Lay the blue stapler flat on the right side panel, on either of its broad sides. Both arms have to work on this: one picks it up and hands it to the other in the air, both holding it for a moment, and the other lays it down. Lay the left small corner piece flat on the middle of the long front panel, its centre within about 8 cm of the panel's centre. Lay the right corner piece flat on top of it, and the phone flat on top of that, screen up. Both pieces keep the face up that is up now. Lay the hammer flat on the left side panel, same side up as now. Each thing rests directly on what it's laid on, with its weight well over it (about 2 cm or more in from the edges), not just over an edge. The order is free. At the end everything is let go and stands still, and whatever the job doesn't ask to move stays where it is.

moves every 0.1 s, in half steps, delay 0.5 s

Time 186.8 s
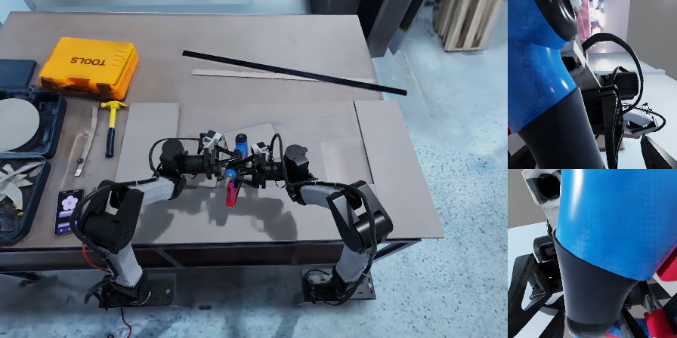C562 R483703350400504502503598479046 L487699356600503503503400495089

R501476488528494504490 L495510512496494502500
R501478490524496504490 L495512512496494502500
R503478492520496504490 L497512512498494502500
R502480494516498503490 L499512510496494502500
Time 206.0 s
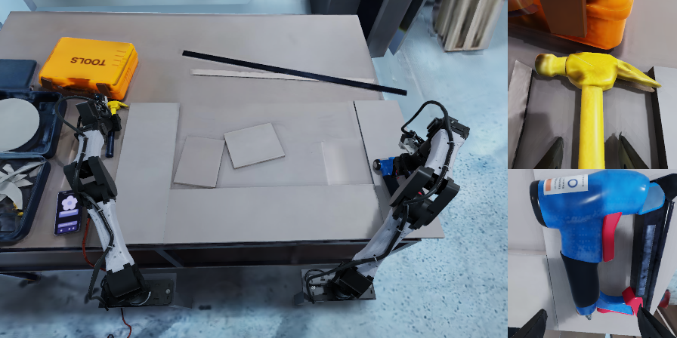C562 R629728359497600495600503507077 L354749435489566575599502513047

hold
hold
hold
L502500500500500500460
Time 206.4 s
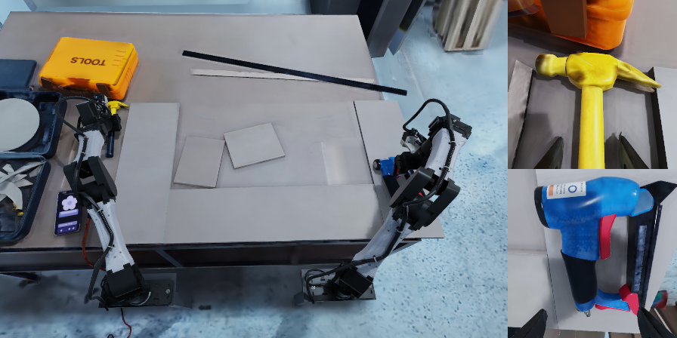C562 R630725359499600497600502507077 L354749435489565575599502513047

L502500500500500500460
L502500500500502500477
L500500500500500500480
L502500500500500500480
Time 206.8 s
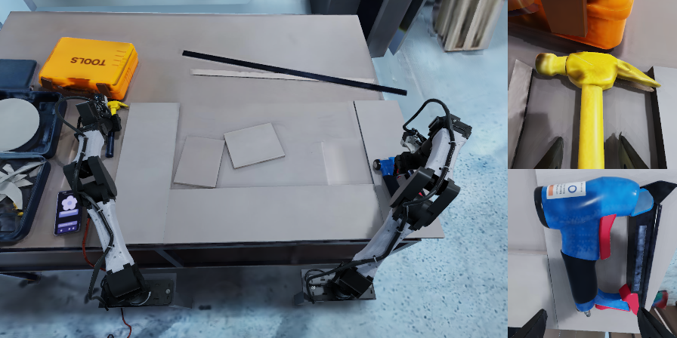C562 R629725359499600497600502507077 L355749435489565575599501514047

L502500502500500500480
R472492502 L498480502
R445480508 L496458504
R423470508 L495436508
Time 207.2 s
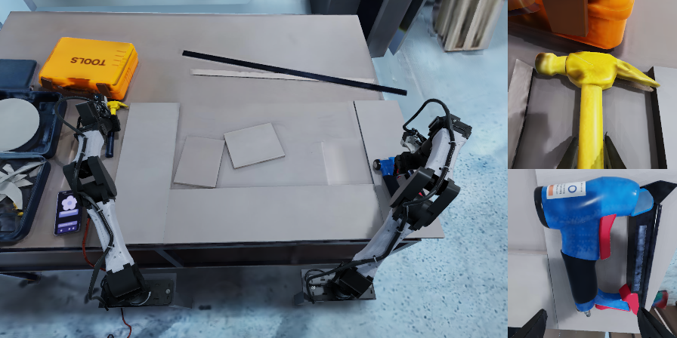C562 R629725359499600497600502507077 L354749435489565575599501514021

R433472507 L495436514506500502490
R431480507502500500500 L493418517512502505490
R425490504504500502500 L490398519515502507490
R413492505 L490380519517502507490
R435492509 L492382523521502508490
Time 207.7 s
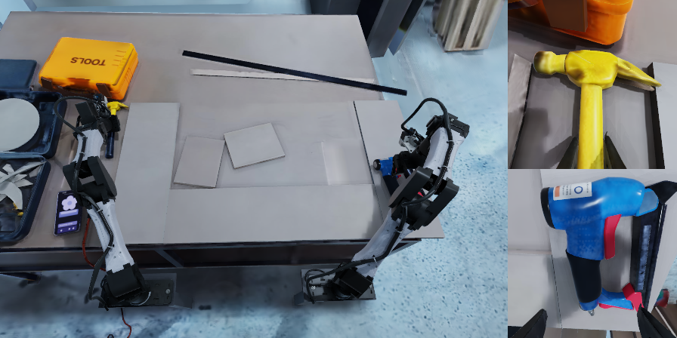C562 R626724360499600497600501506077 L355749433490569572599500514021

R435494513508500501500 L492364523523504508490
R427502514512500501500 L492346519525504510490
R439502507508500503500 L492346523527504510490
R460500503504500504500 L492350529529504510490
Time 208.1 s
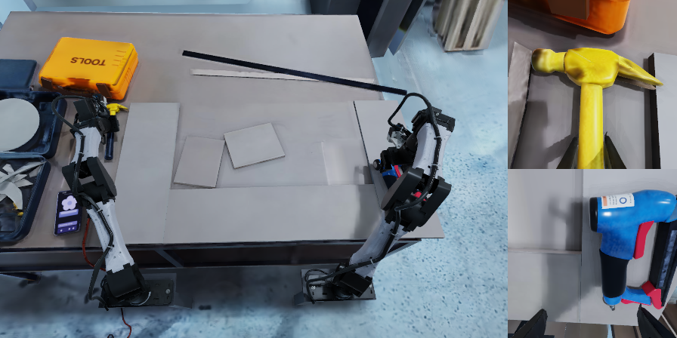C562 R615720361499600497600501508077 L355748431491573567599499515021

R484502501 L491354533531504512490
R490506497 L491352535531504512490
R492506497 L489352535533504513490
R492506497 L489352535533504513490
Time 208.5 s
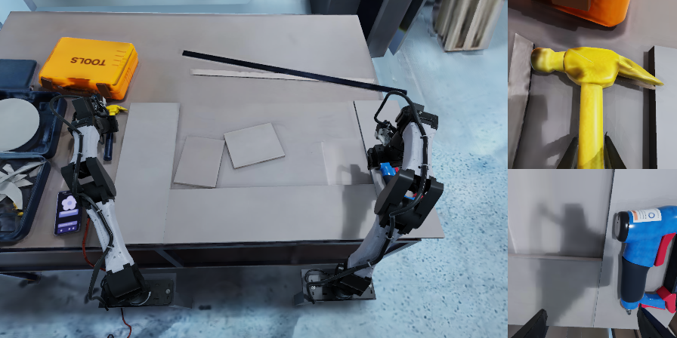C562 R606720363501600500600499509077 L355748429492576565599498515021

R494504498 L491360533531504512490
R465502505506498502500 L492360521525504510490
R465498507506498500500 L493398513517502507490
R443496512508498501500 L502436494508502505490
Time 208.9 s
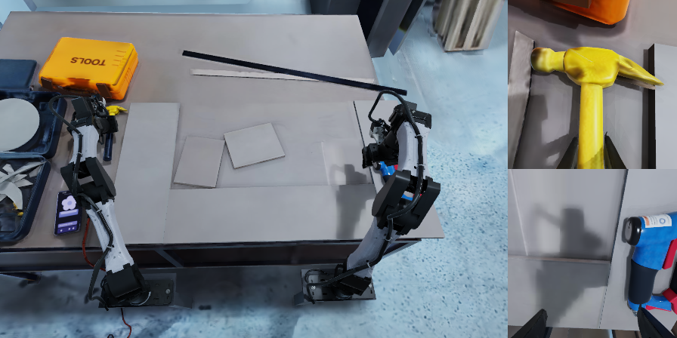C562 R601719364501600501600499509077 L355747428492577564599498515021

R426498516510496501500 L508474481
R412500517510496501500 L514496471492500499490
R435500511 L512514477492500499490
R439500511506500502505 L527528468492502499490
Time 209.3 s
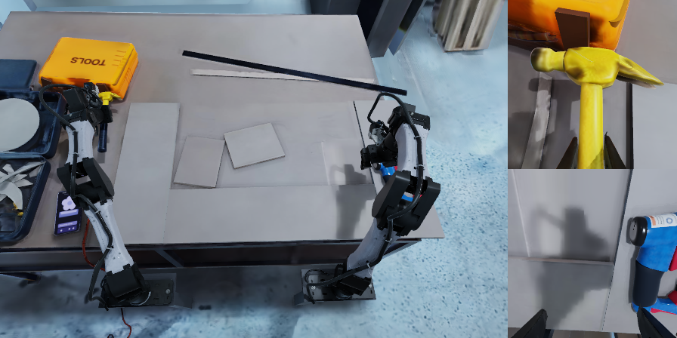C562 R600720364499600502600500509077 L355729432490568573599500514021

R435502513506500500505 L543538457492504499490
R419504516508498501500 L559542444488506497490
R437502511 L553538460490506499490
R439500509506500500500 L561538461492506499490
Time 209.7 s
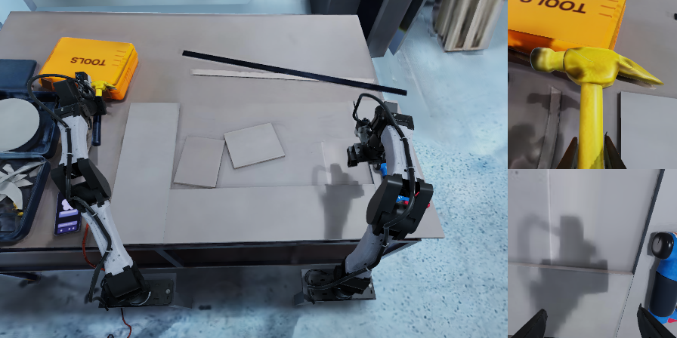C562 R590720366500600508599499512077 L355717431489564576599501514021

R435500513508502499500 L566542455494506500490
R421502516508500499500 L573552440490506499490
R441502509506500498500 L556550454488504499490
R447502510506502496500 L556550454488502499490
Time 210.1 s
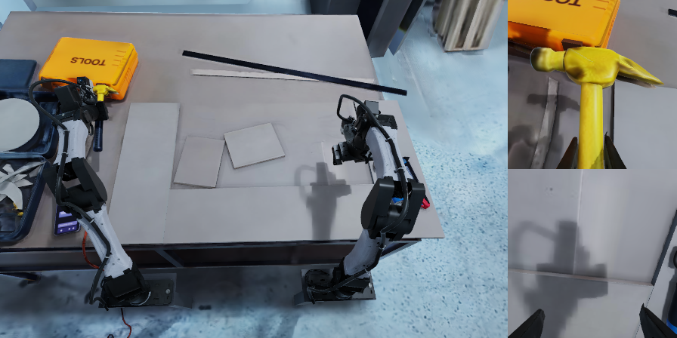C562 R576720369499599513599499515082 L360717424490564576599500513021

R441502511508502497500 L556550450490502499490
R426500516510500495500 L565556437490502499490
R445502510506500494500 L552552454490500499490
R449504512506502494500 L548556456488500497490
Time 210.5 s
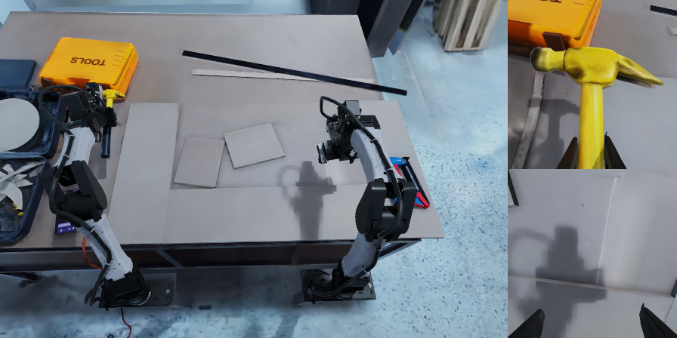C562 R564720371497598517598500517082 L370716418493563577600501508021

R445504516506502494500 L546562455488498499490
R428506520508500495500 L551570444488498499490
R446506518506502494500 L539566457488498499490
R448508526508502495505 L529574466488496497490
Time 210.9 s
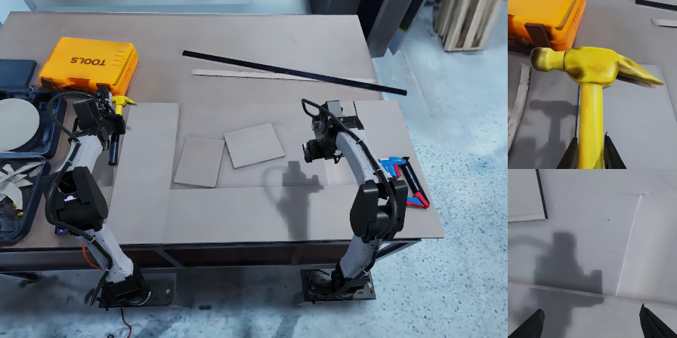C562 R552720373496597522598500519082 L379716411496563578600501504021

R441510533509502493505 L516582473488494497490
R425512536511500493500 L516596469486494499490
R442514530507502492500 L514590471484494499490
R445514530509502493500 L512592477484496499490
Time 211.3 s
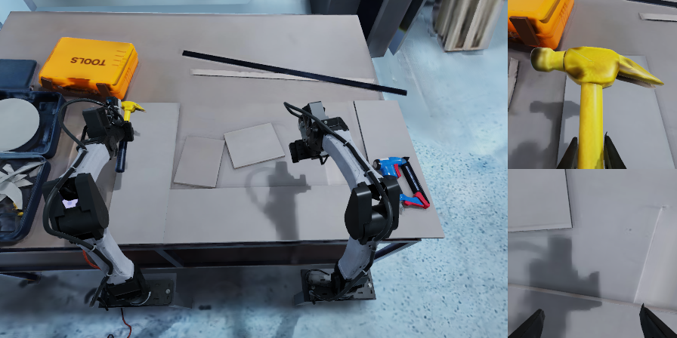C562 R542719374495596526598499521082 L387718405498562578600502501021

R439510535511504493500 L505596482486496499490
R423512538511502493500 L501608482486494499490
R442514530508502495500 L504614478482494497490
R443514530508502495500 L504624476476494496490
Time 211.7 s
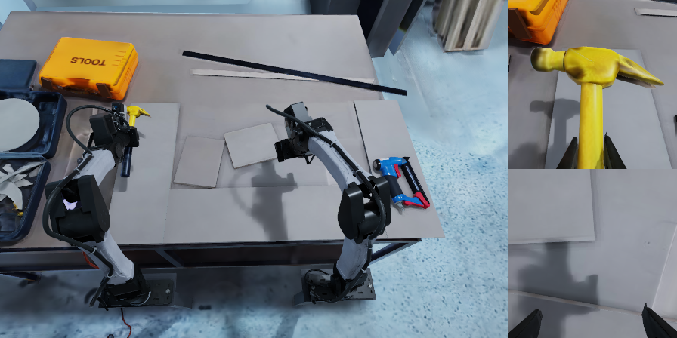C562 R531719376495595530597498523086 L390722403498562579600502501021

R439512533511502493500 L504630476474496496490
R421512538513500493500 L504634476476496496490
R440518527509500493500 L504628474476496496490
R442518528509502493500 L504626472474496496490
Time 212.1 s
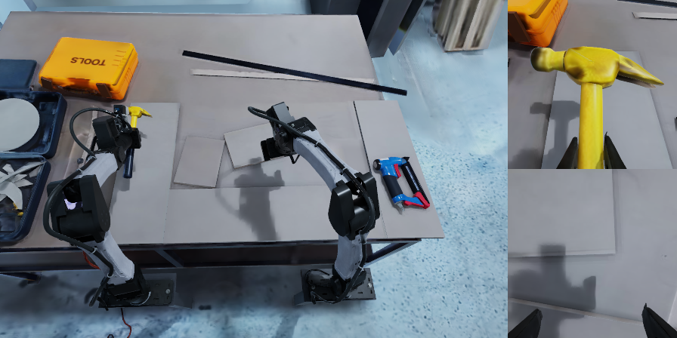C562 R519719379495594535597497524086 L391723403498558582600503501021

R437514533511502493500 L504624472476496496490
R423514536513502493500 L504624474476496496490
R442520524509500493500 L504622472476496496490
R448528520507502491505 L504626470474496496490
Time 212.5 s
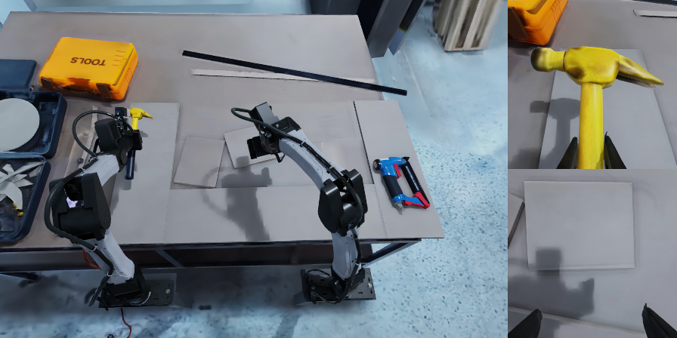C562 R508719381494592539596495526086 L391726403498558582600502501021

R452530526509502491505 L504624470476496496490
R450530528509502491500 L504622470476496496490
R456534519507502491500 L504622470476496496490
R475540516505502490500 L504616470476496496490
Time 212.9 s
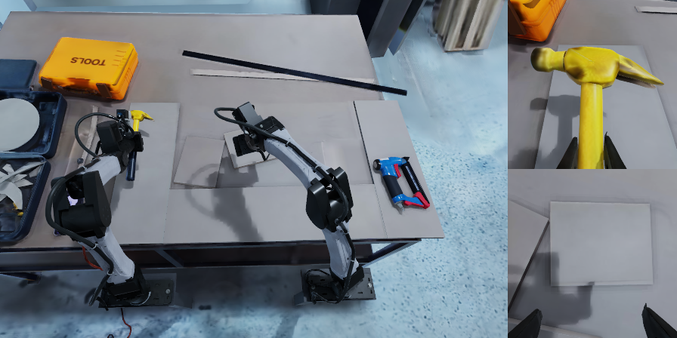C562 R497719385492590544596495527086 L391729404498558582600502501021

R491544515503504492500 L505610468476496496490
R499544518503504492500 L506606468476496496490
R501548516501504492500 L506604468476496496490
R503556512499502490500 L504604470476496496490
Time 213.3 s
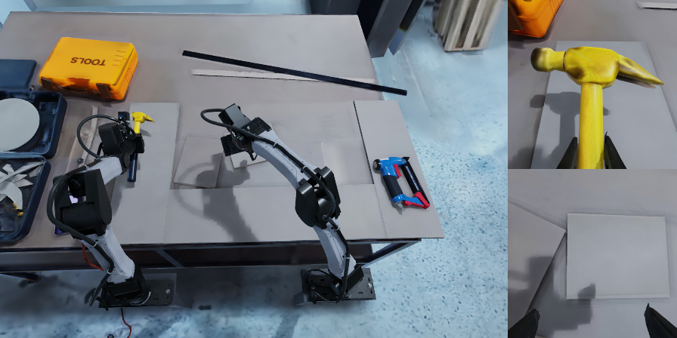C562 R488720387492588547596494528091 L391732404498558582600502501021

R505564508497502488500 L504604470476496496490
R508568507497502488500 L504596472478496496490
R508568507495504488500 L504568478484496499490
R510562505495504488500 L503532490492498499535
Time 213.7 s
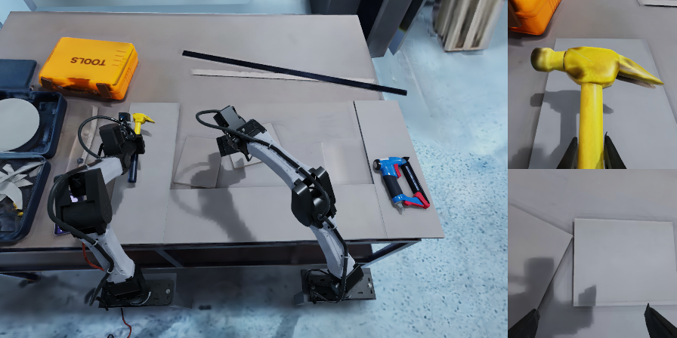C562 R485721388491587549596494528091 L391733404498558581600502501021

R510554505497502488500 L502514496496498500535
R510546505497502488500 L502512496496500500525
R510544505497502488500 L500516494
R510540505497504488500 L500514494
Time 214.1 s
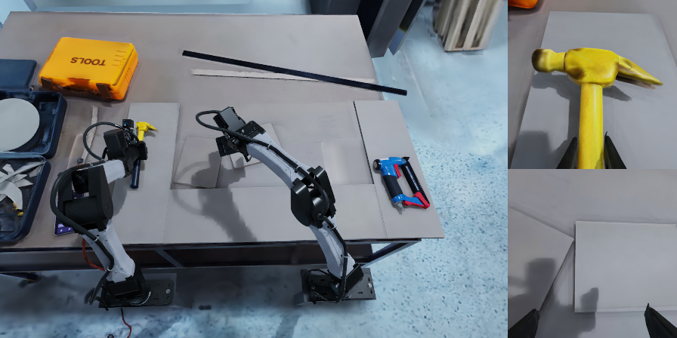C562 R484723389490586550596494528091 L391741401498564577600501502021

R510542505497504488500 L500514494
R506534504499502492500 L500514494
R504514504 L500512496
L500510496
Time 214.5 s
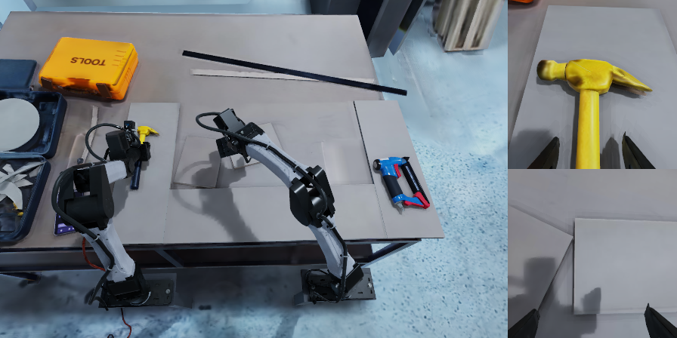C562 R484725389491586550596494528091 L391743401497564577600501503054

L500508498
hold
hold
hold
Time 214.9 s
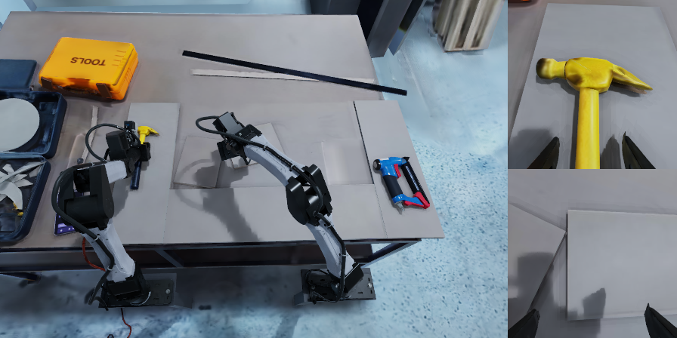C562 R485731389495588548596490527091 L391744400497565576600501503054

hold
hold
hold
hold
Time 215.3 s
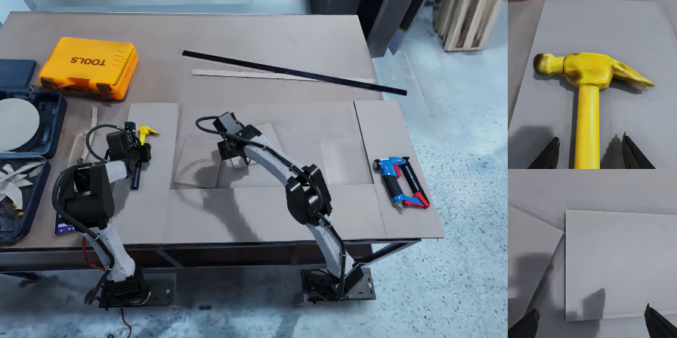C562 R486731389496587549596489527091 L391745400497566575600501503054

R500520504 L500470500
R503542508 L500440500
R508554507 L498422504
R512566503492500495500 L506394504508500501500
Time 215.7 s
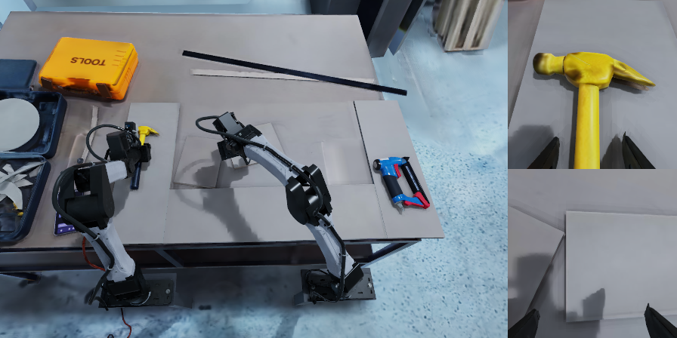C562 R485731390496587549596489527091 L391745400497566575600501503054

R509570507494498496500 L511370509514502503500
R512562505492500495500 L511378513516502503500
R514558503492500495500 L532398503510508503511
R513548507494500496500 L552426482496512500511
R513544509494500498500 L564438473490516499505
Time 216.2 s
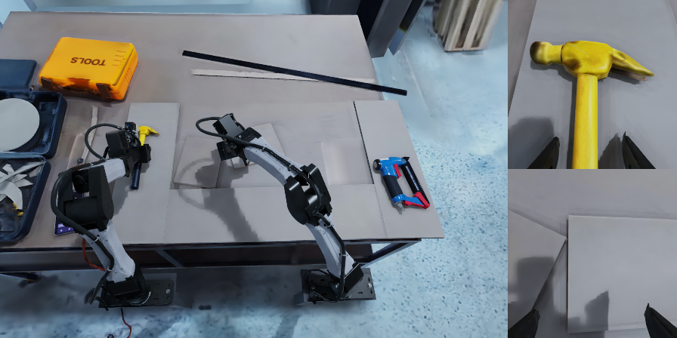C562 R484734391494586551596491527091 L392744397498572570600500503054

R515546509494500498500 L568430477494518500510
R513546511494500498500 L568426479498520500509
R513546509494500498500 L572428476496520500505
R512540505492500497500 L551436488502514498500
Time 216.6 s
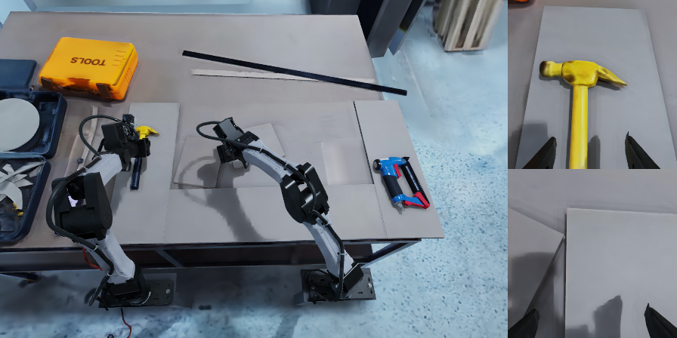C562 R484740392494586551596490528091 L396734395500573568600500500062

R513532509494500500500 L553438488502514498509
R513526513 L558442478498516498509
R515522517 L574440472494520496505
R513520515 L555438488502514496500
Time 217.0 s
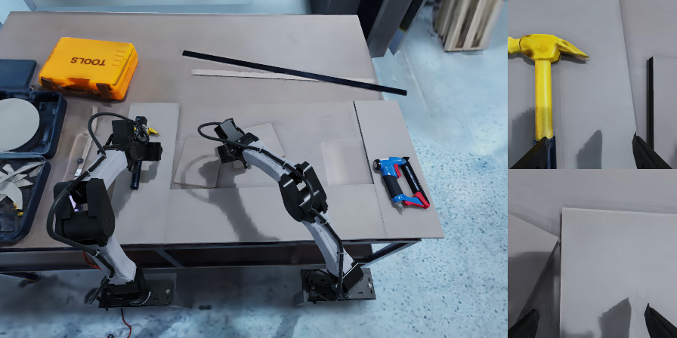C562 R484744394495586551596489528091 L407732388507583556600498491074

R513516519 L555440488500514494509
R512510523 L560446477494516494509
R516508525 L570450473492518493505
R528508526 L555480488501512492500
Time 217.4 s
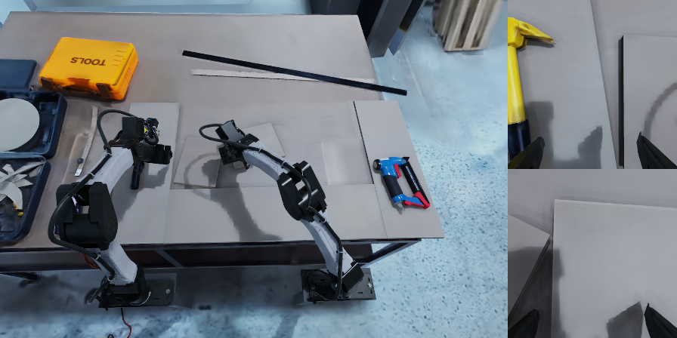C562 R485747395496586550595489528091 L417730382511588546599496484082

R536508527 L534514499507506492500
R552510526 L514518501506500494500
R568510525 L507516487
R577512518496504498500 L507502492
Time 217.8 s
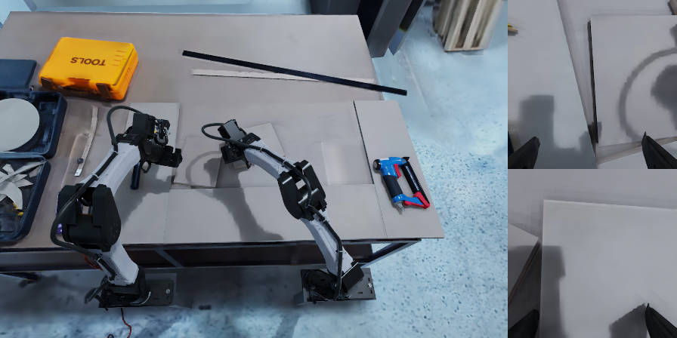C562 R487748396496587550595489528091 L426728376515592536597494476091

R585512511492504495500 L506498494
R588508509492504495500 L506498494
R586506509494506496500 L506498494
R556480498494506496500 L504496496
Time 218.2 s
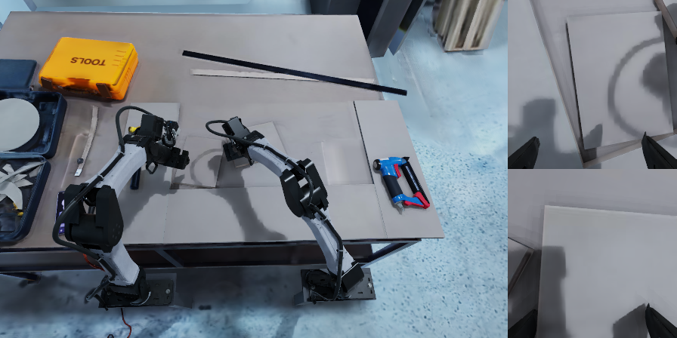C562 R489748400493586550595491529091 L431729376518591536596493472091

R527456490494504496500 L504494498
R505438486 L502492500
R498434498 L502490500
R487422507510504505500 L500490500
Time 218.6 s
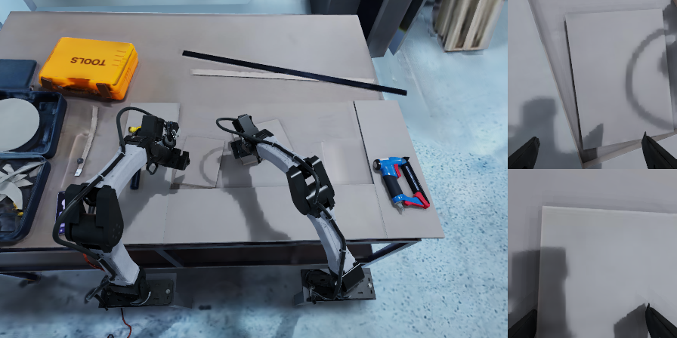C562 R495748402492586551595491530092 L431729376518592536596493472091

R485414509511504507500 L500490500
R481410509511504507500 L500492500
R479412506511504507500
R477414506511502507500
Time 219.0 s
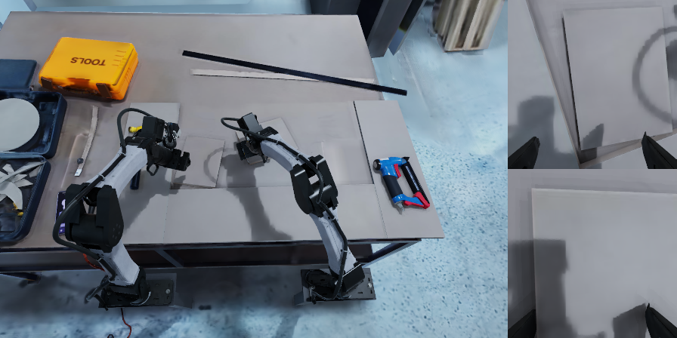C562 R501748399497589545595489530092 L431730375519592536596491472091

R479420506511502507500
R481422507511502507500
R486426505509502507500
R486428503509502507500
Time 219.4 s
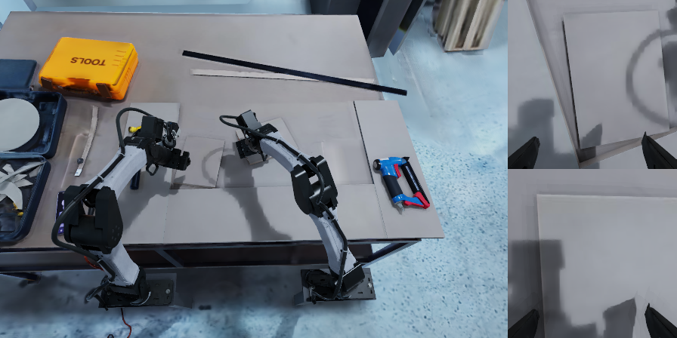C562 R501744399498590544595488529092 L432729375519591537596491472091

R486432505509502507500
R488438505509502507500
R490442505509502507500
R492448503508504507500
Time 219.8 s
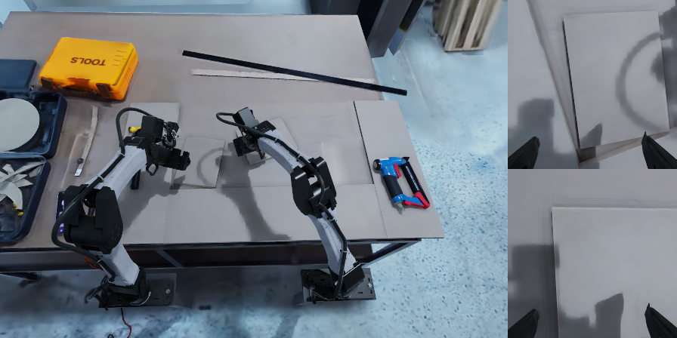C562 R499740399498589545595488529092 L432729375519591537596491472091

R492448503508504507500
R492448505509502507500
R492454505508502507500
R496464504506500504500
